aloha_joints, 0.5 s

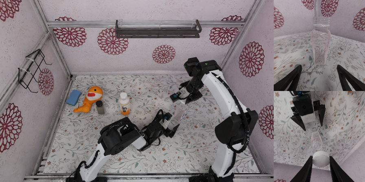R joints 14 112 118 -91 -6 -102, 359 -194 217, 10 12 -99, 89 44 14, 39. L joints -57 130 56 63 -8 -2, 316 -145 61, 64 -75 -18, -76 -65 1, 85. Camera -130 59 878, 64 0 -77, -1 -100 0
[-1.003, 2.276, 0.985, 1.091, -0.133, -0.041, 0.94, 0.248, 1.952, 2.062, -1.587, -0.101, -1.775, 0.43]

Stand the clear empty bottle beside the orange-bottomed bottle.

[-0.983, 2.446, 1.199, 1.144, -0.084, -0.019, 0.94, 0.248, 1.952, 2.062, -1.587, -0.101, -1.775, 0.30]
